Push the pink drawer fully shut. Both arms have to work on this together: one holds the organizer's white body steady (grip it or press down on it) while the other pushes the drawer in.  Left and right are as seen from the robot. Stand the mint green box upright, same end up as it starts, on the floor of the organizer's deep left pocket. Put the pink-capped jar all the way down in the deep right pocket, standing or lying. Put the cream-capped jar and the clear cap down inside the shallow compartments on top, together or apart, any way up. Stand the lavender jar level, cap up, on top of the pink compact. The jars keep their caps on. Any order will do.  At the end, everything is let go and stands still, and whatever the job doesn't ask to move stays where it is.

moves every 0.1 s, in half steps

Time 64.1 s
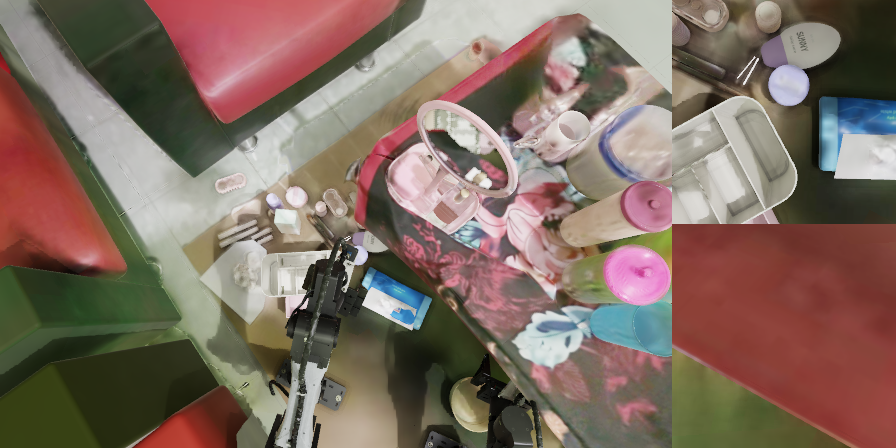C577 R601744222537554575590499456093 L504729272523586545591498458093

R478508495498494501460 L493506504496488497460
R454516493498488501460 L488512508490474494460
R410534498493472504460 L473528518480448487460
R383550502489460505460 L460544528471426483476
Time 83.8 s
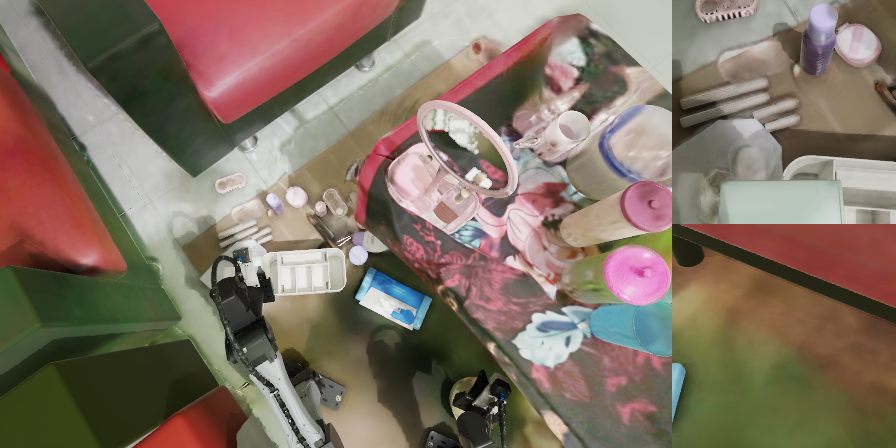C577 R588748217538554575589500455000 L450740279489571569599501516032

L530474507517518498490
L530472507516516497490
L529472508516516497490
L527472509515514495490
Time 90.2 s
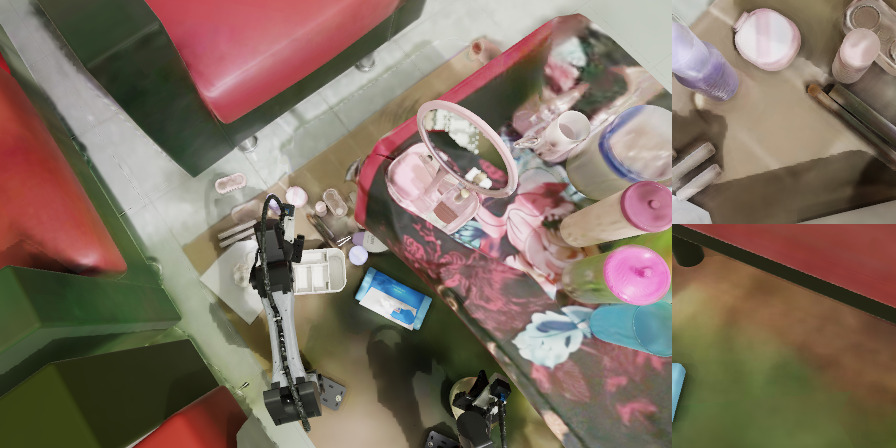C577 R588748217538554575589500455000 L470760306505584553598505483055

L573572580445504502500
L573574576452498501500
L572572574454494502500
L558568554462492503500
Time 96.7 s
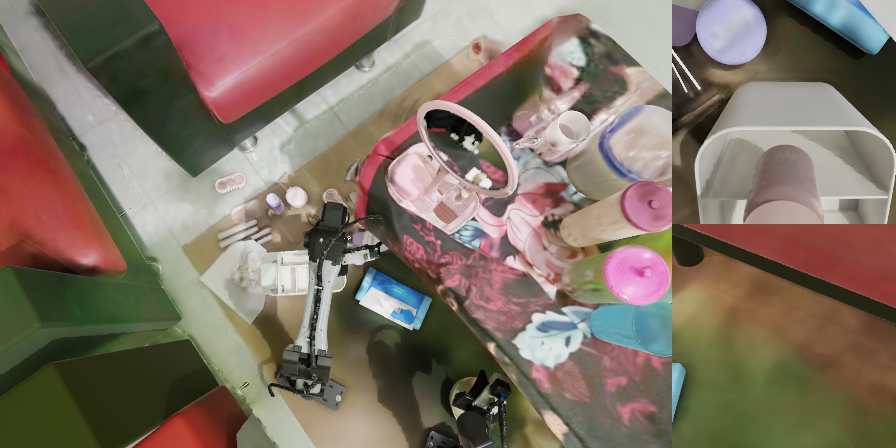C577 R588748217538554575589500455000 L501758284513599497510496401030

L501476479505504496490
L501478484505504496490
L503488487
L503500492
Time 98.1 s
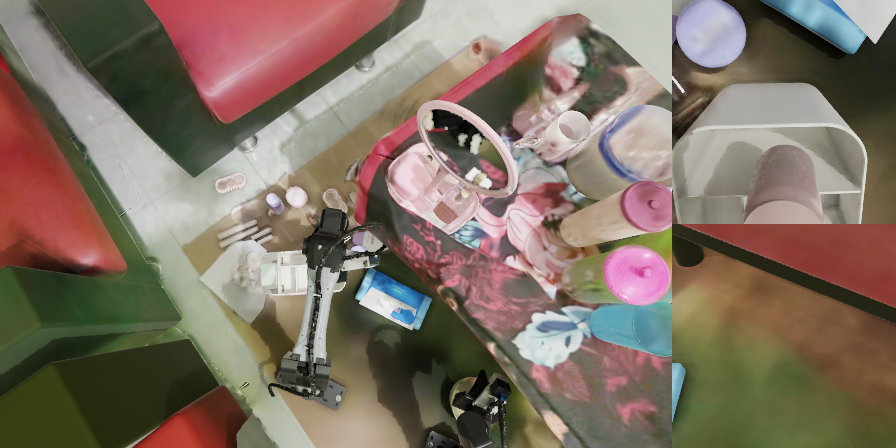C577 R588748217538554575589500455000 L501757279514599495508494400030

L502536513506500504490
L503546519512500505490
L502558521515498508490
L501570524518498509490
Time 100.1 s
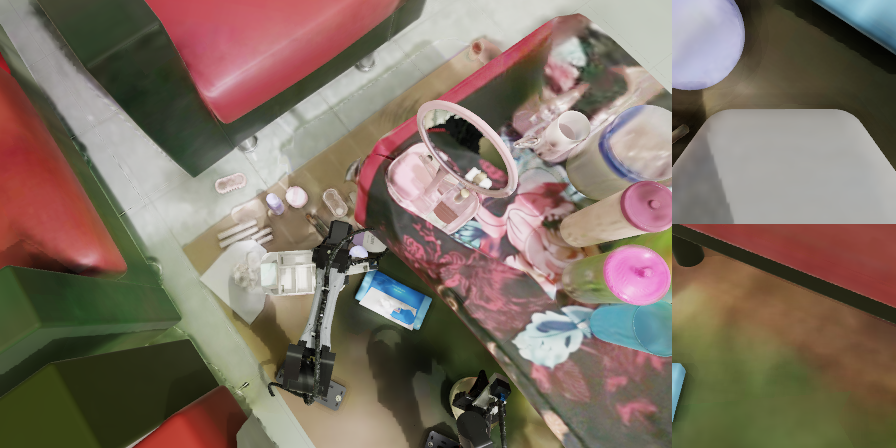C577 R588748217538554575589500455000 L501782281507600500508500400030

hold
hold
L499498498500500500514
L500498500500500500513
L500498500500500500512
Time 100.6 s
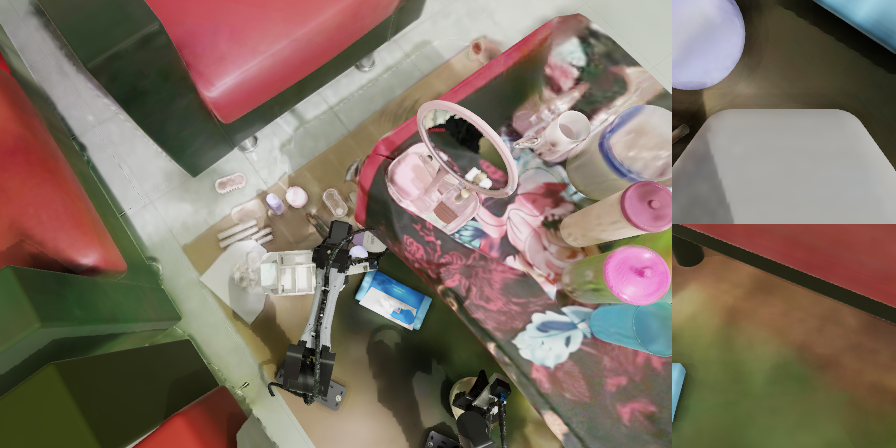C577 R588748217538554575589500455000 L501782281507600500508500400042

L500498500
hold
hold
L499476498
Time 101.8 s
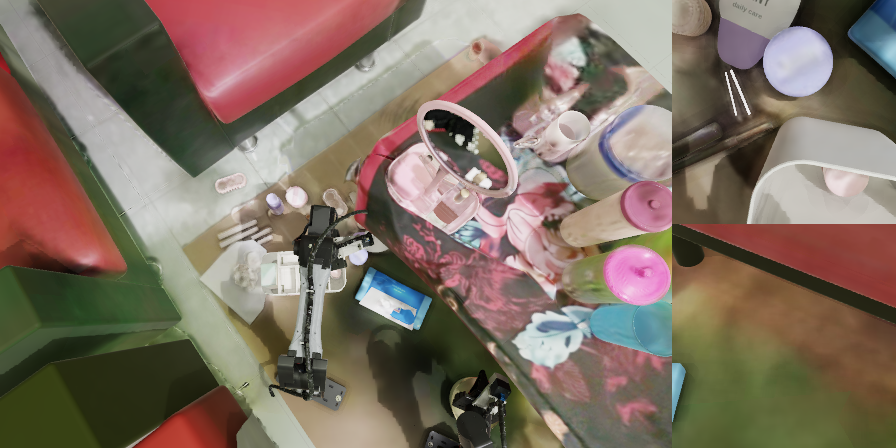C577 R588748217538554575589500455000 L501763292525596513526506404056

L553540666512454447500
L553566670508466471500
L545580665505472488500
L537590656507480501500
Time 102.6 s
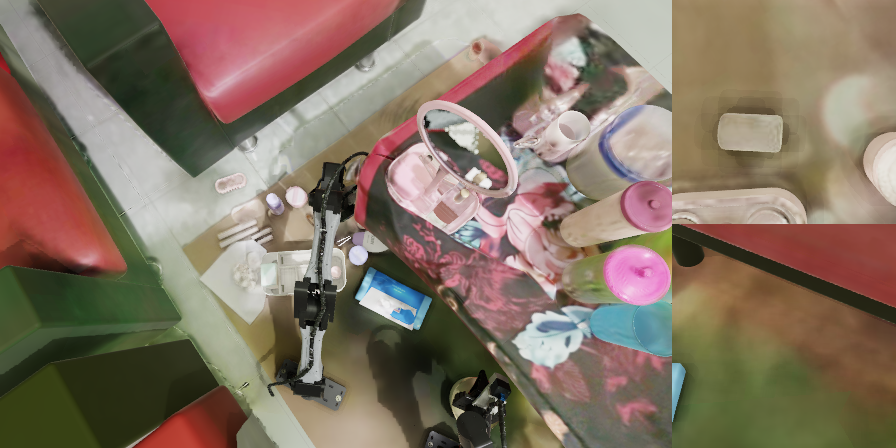C577 R588748217538554575589500455000 L510788334532592525552505415056

L509554549505494502500
L508532534506496499500
L507520528506498499500
L505518520
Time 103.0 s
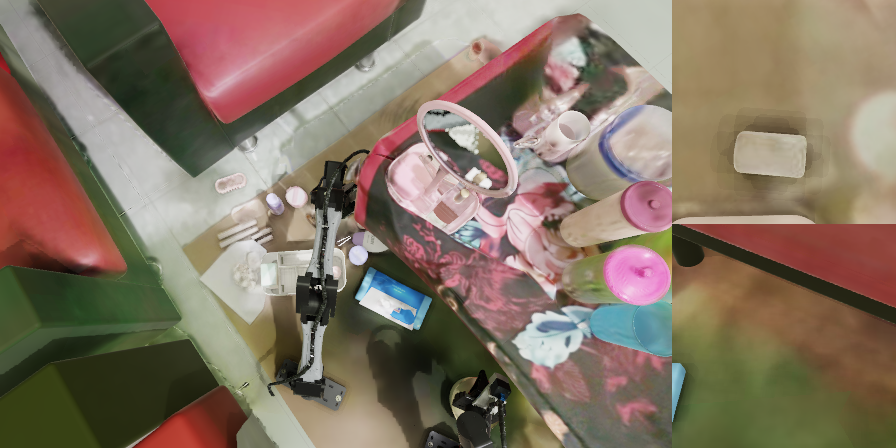C577 R588748217538554575589500455000 L511791337531591527554506416056

L504518518
L505518515
L505518515
L504518512
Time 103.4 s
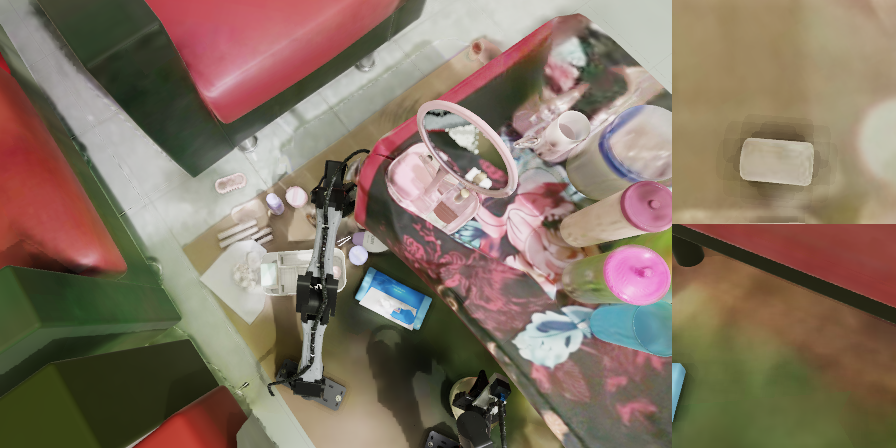C577 R588748217538554575589500455000 L511792338531591527554507416056

L502514508
L501506506
L500498504
L501496502
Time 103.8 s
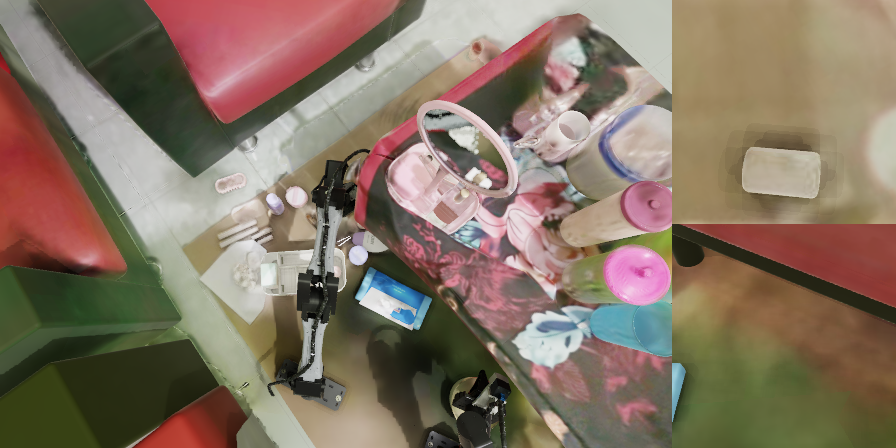C577 R588748217538554575589500455000 L511794339531591528554507416056

hold
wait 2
L508518503
L516536510
L520552514
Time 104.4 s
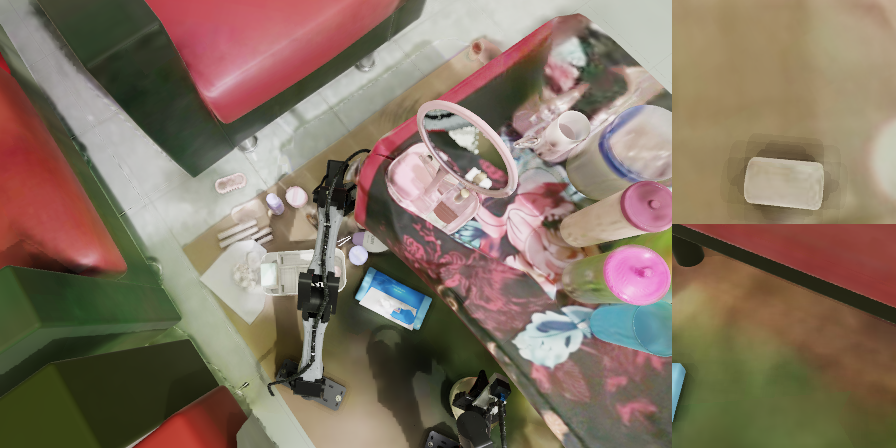C577 R588748217538554575589500455000 L512794340531591529554508416056

L521562516496502502500
L517554516
L512538519
L505516511
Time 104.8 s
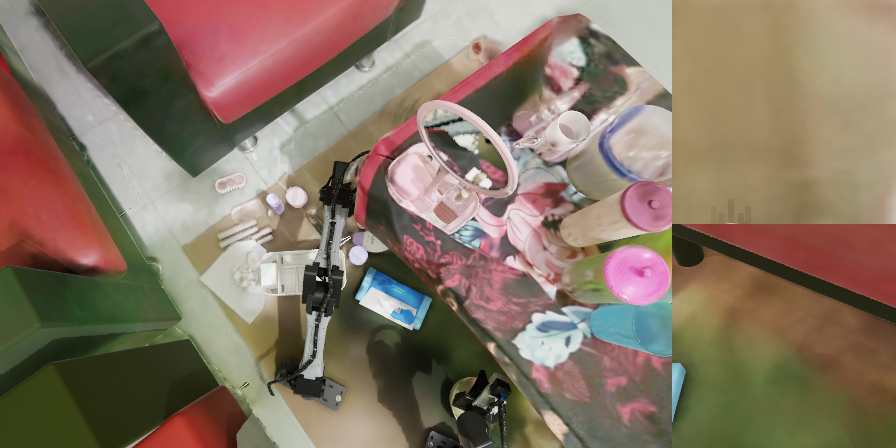C577 R588748217538554575589500455000 L516804342531592526553506415056

L500504509
L501500506
L500502504
hold
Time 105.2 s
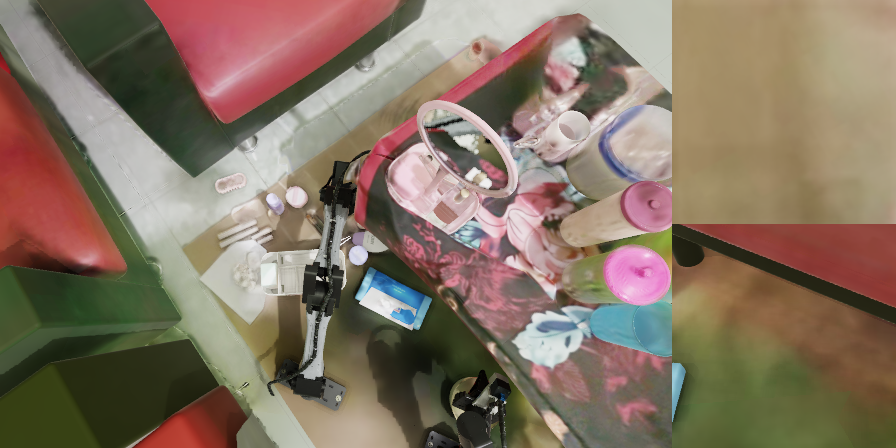C577 R588748217538554575589500455000 L516805343531591527553507416056

hold
hold
hold
hold
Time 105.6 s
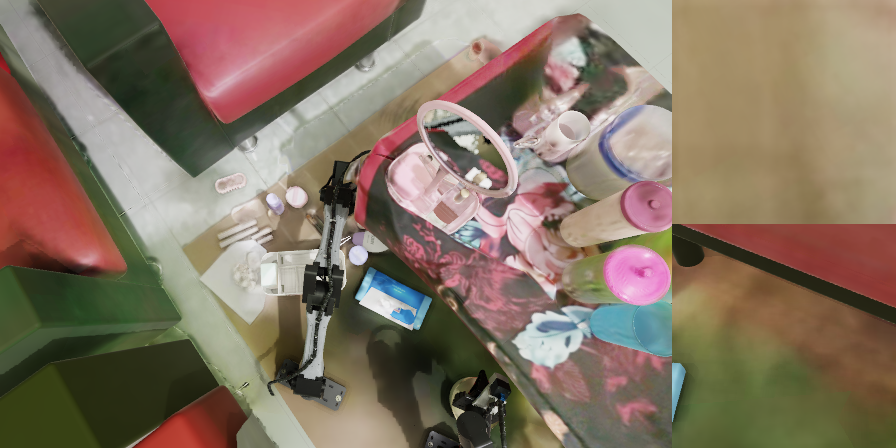C577 R588748217538554575589500455000 L516805343531591527553507416056

hold
hold
L499500498500500500460
L499500498500500500460
L499500498499500498462
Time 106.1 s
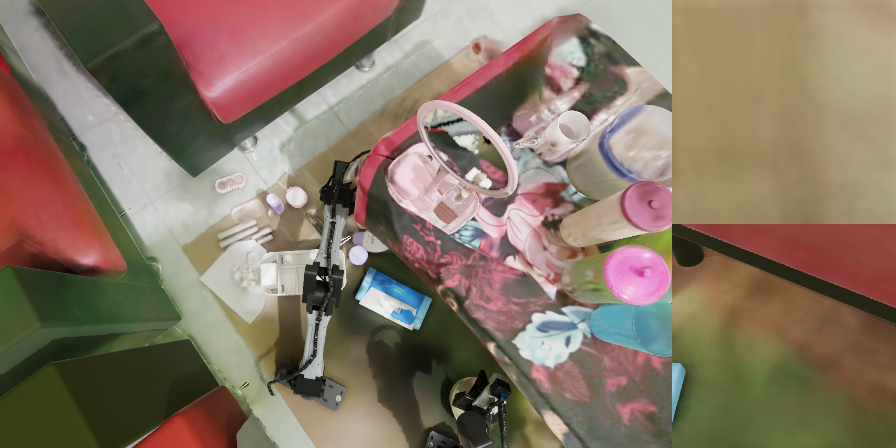C577 R588748217538554575589500455000 L516805343531591527553507416035

L499502498497500499466
L499502498497500499466
L499500498497500499466
L500480496502500499490
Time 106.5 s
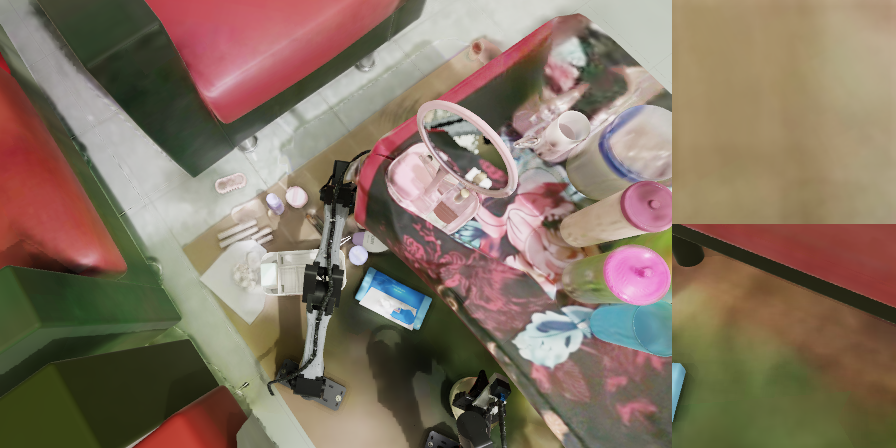C577 R588748217538554575589500455000 L516805343531591527553507416035

L500460496504500498490
L495430489506502499490
L490402480506502499490
L472372452507508501490
L458352427508512503490
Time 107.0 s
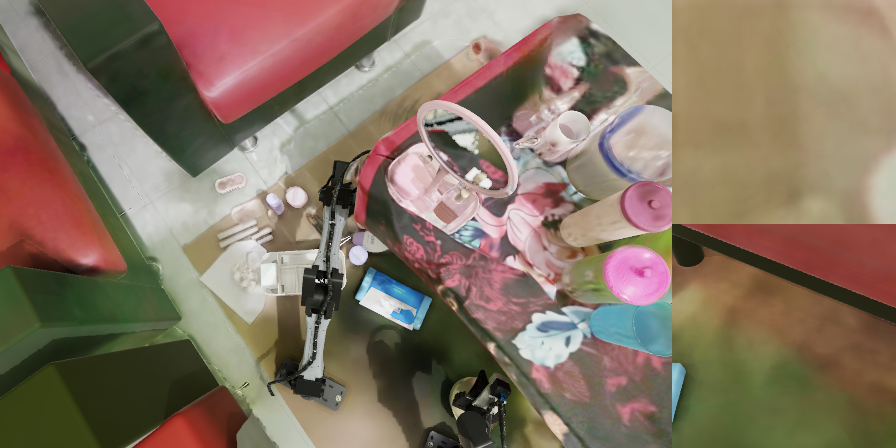C577 R588748217538554575589500455000 L515798339530592526552507415035

L440348405506518504490
L426354400507522505490
L424370390502526508490
L427386380495530509490
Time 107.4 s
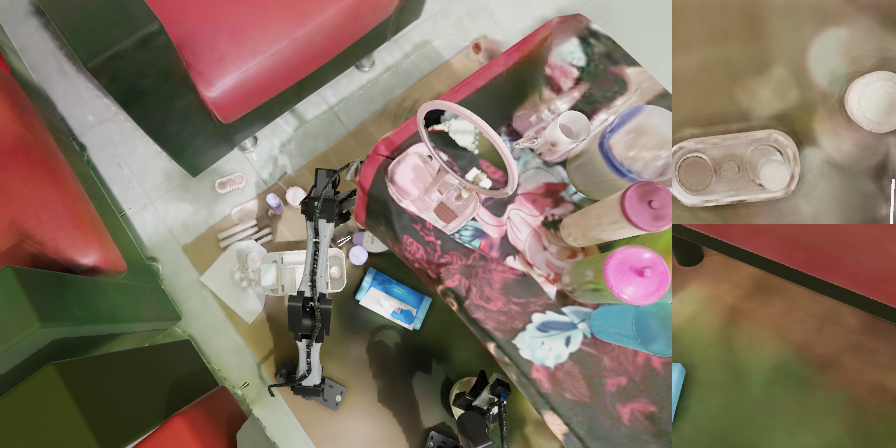C577 R588748217538554575589500455000 L505779327529592526546510412035

L432400366490536512490
L432410353485540514490
L431432338481540516490
L431450329480540519490
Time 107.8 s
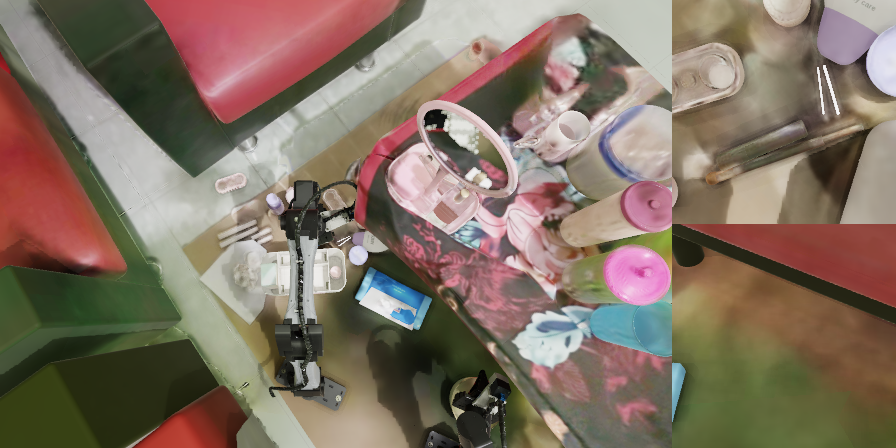C577 R588748217538554575589500455000 L494766310527595518532509406035

L431478324480538519490
L432496331485536519490
L440512356487532515490
L450520380493528512490
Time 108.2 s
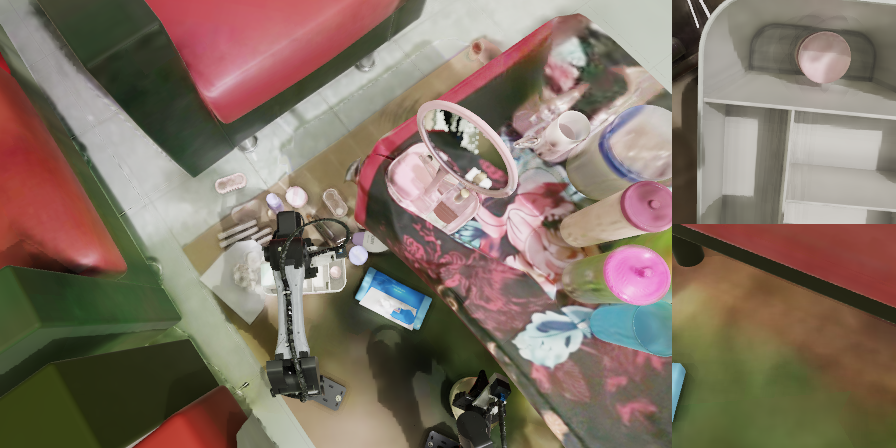C577 R588748217538554575589500455000 L483765285521598504518501402035

L467520423495522509490
L478520451499516507490
L488506479503510505490
L491498487504506505490
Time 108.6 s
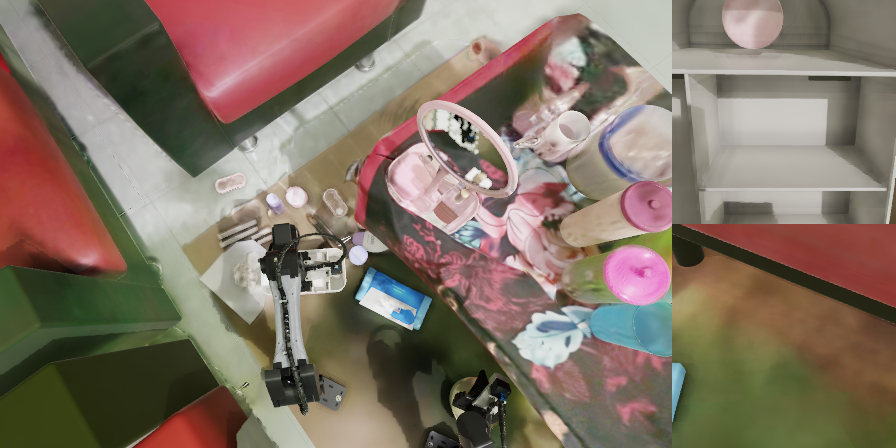C577 R588748217538554575589500455000 L479770276518598499510497401035

L494490487505504502490
L496488487
L497488484
L497488484
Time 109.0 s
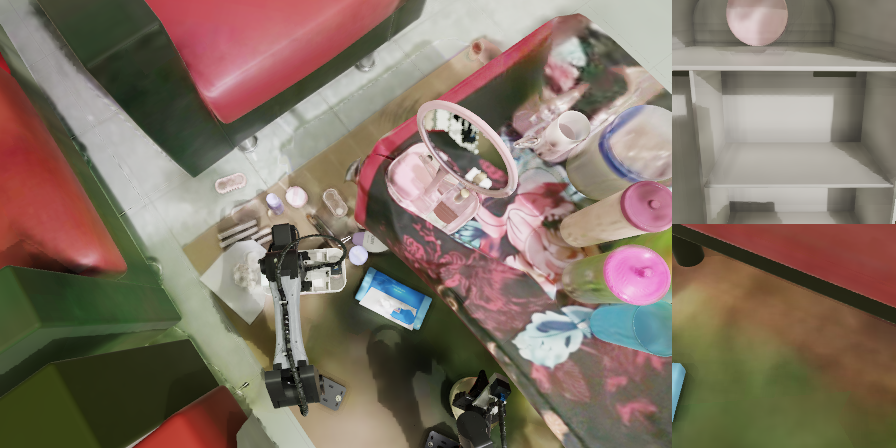C577 R588748217538554575589500455000 L479770276517598500509499400035

L497490484
L498494487
L500500491
L499502494
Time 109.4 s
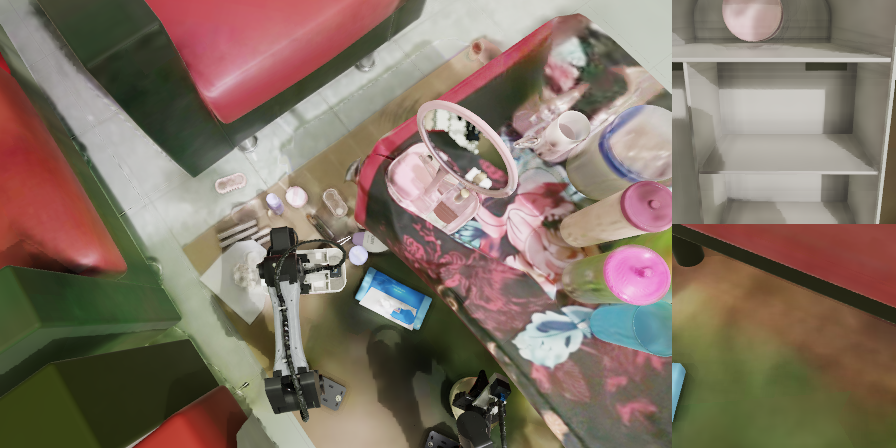C577 R588748217538554575589500455000 L479769275517599502508501400035

L500502496
L500502496
hold
hold
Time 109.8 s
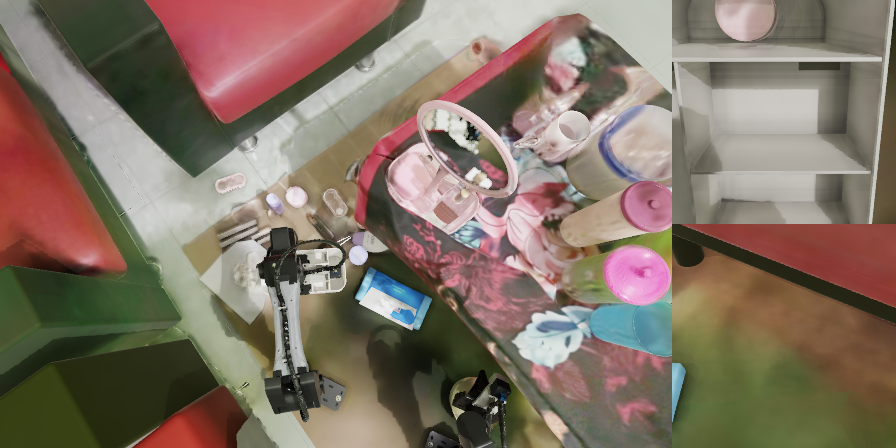C577 R588748217538554575589500455000 L479769274517599501508500400035

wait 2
L498512501
L498522501
L497534504
L498538510
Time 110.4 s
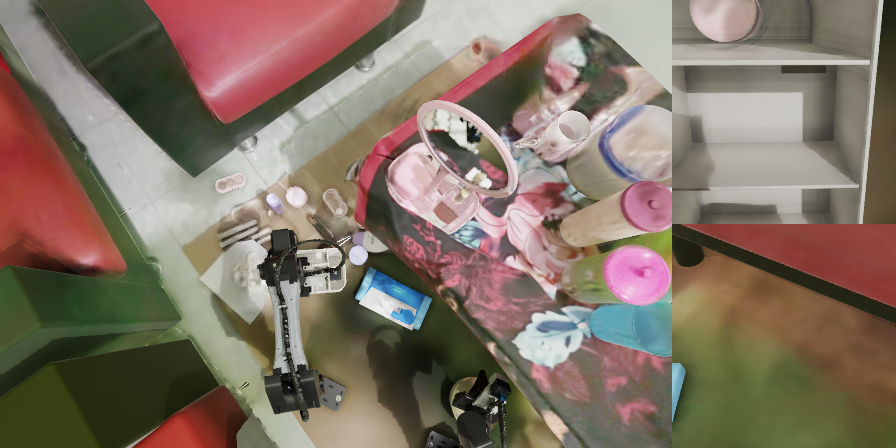C577 R588748217538554575589500455000 L479771272518598498508497400035

L496538515505500502490
L497538517507500501490
L496534520507500501490
L496532520507500501490
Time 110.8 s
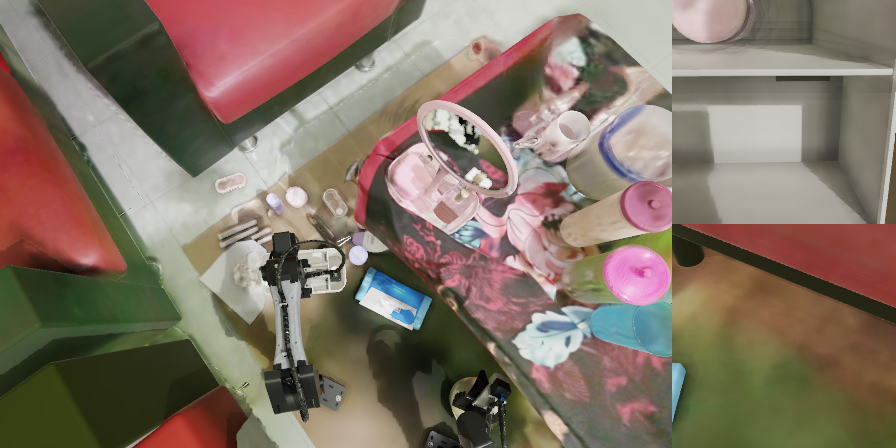C577 R588748217538554575589500455000 L479778272517598498508497400035

L496520520507500501514
L498512519507500501508
L499508516505500502507
L500506509
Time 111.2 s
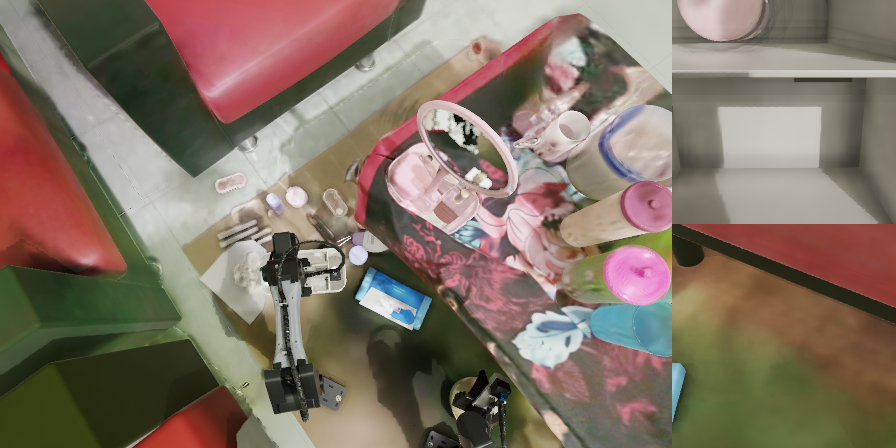C577 R588748217538554575589500455000 L478779273517599500508499400043

L499506507
L500504509
L500504509
L501488506
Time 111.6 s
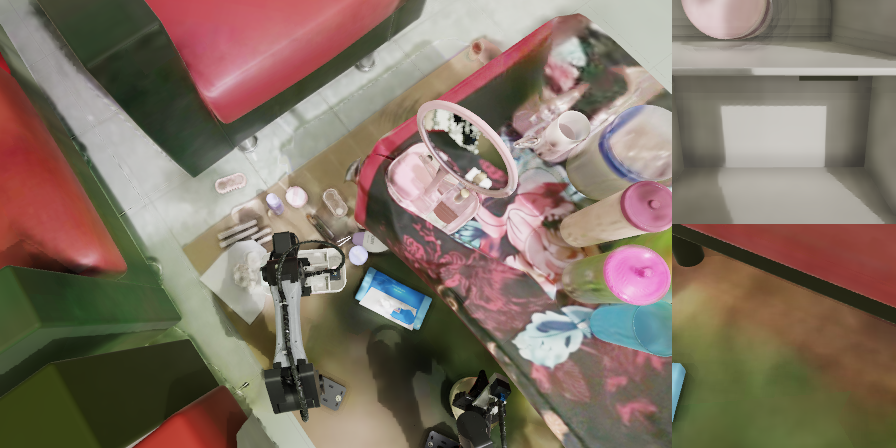C577 R588748217538554575589500455000 L478779274517599501508500400043

L502472504
L502450504
L501436502
L509428505499492498500
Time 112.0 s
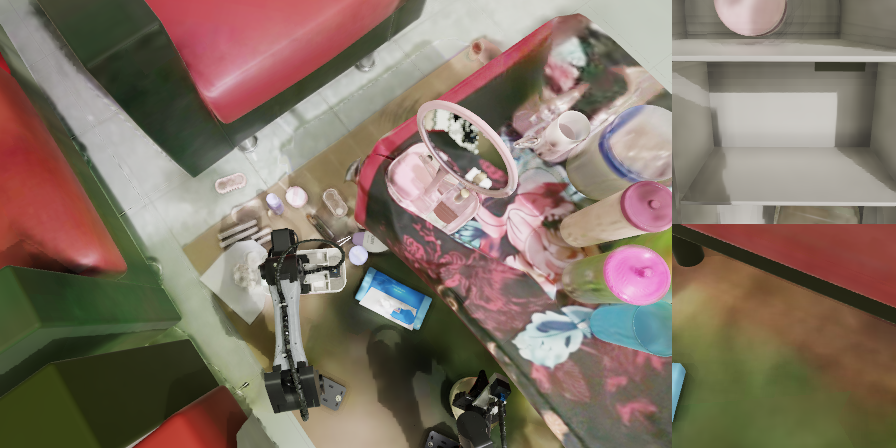C577 R588748217538554575589500455000 L478775275516599503508501400043

L518426505497486495500
L545434532495462485500
L572446556489444474500
L597468579482424460517
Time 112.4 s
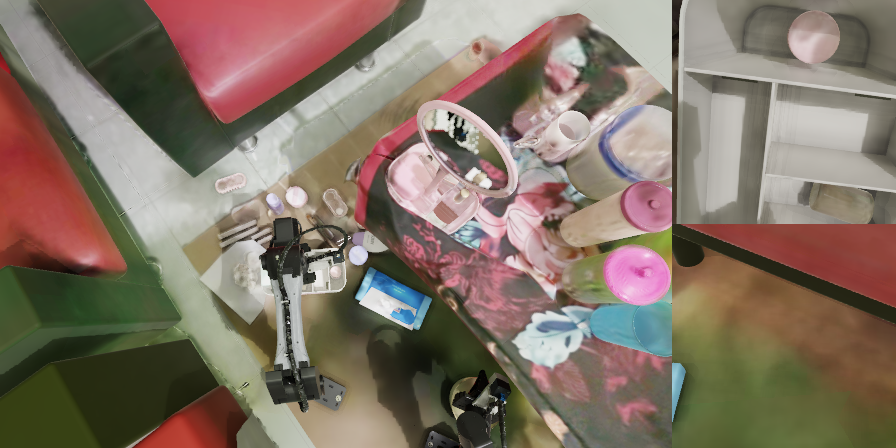C577 R588748217538554575589500455000 L483764283520598506525501403046

L609482589476412452517
L609504594469404446510
L610516597465402446500
L609538600465404461500
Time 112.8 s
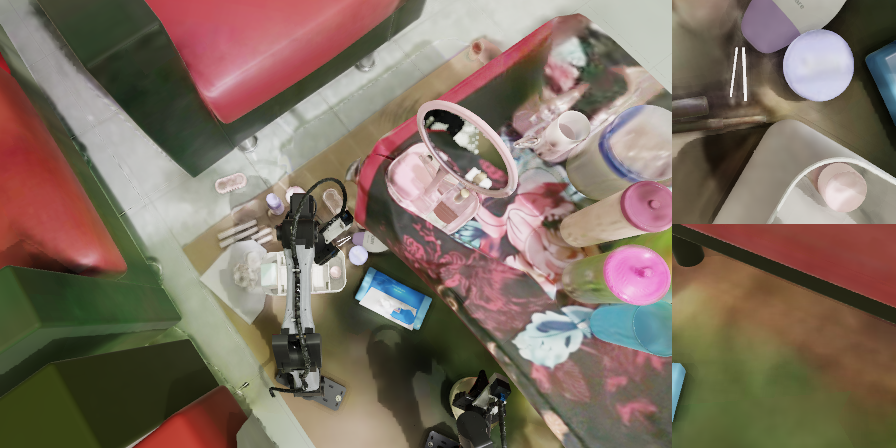C577 R588748217538554575589500455000 L498768298537593505562479424059

L610554606470406475500
L608564603480412505500
L601568602490418529500
L581560592500430545500
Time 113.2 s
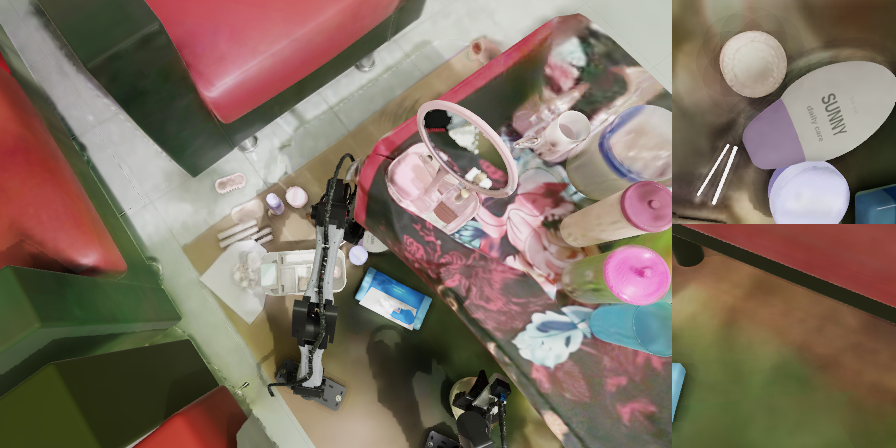C577 R588748217538554575589500455000 L516781311531595505585475454059

L555554580505438551500
L518542556507450541500
L497532539506460530500
L482514522504472518500
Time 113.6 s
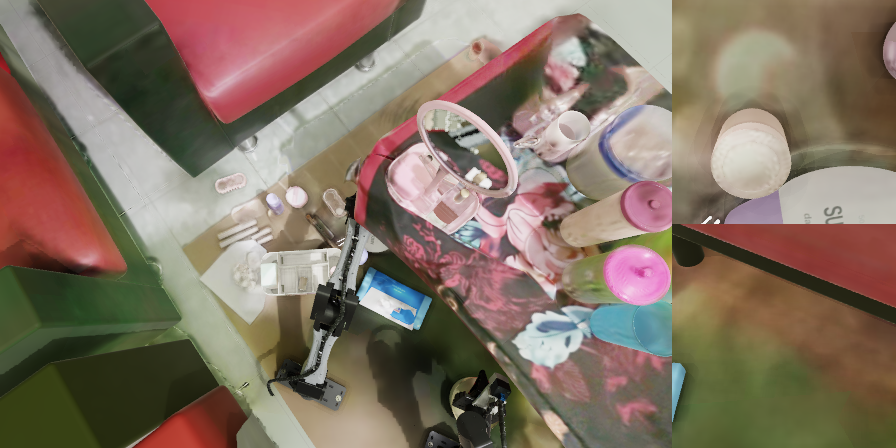C577 R588748217538554575589500455000 L523789317511599509596492472059

L486500520505482511500
L494494514505490506500
L497492513506494504500
L497496508504496503500
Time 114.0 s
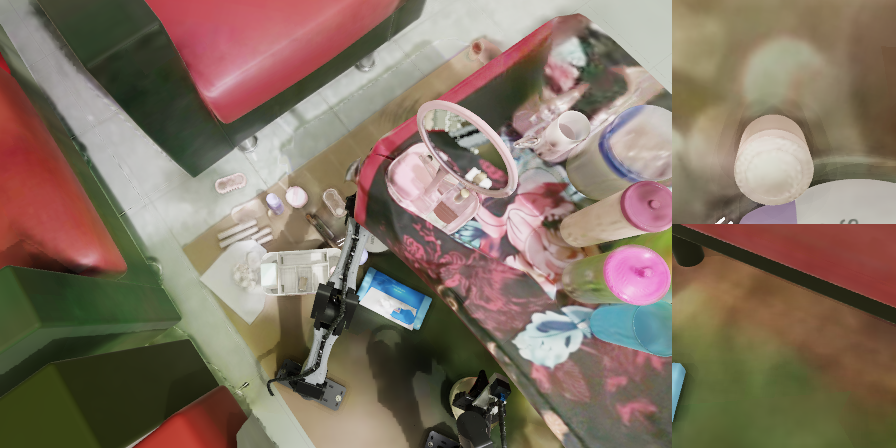C577 R588748217538554575589500455000 L522789319508599511597495477059

L499496507
L499496507
L501496506
L501498506
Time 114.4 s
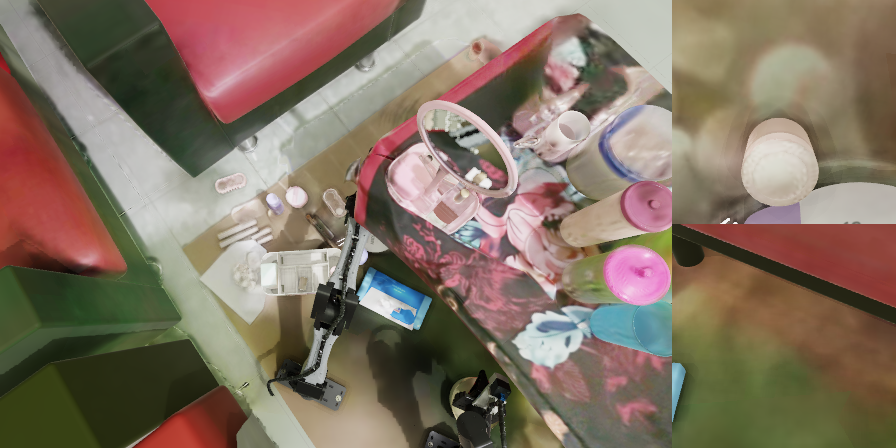C577 R588748217538554575589500455000 L522788319507599512598496478059

hold
hold
hold
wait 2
L500522500496500502500
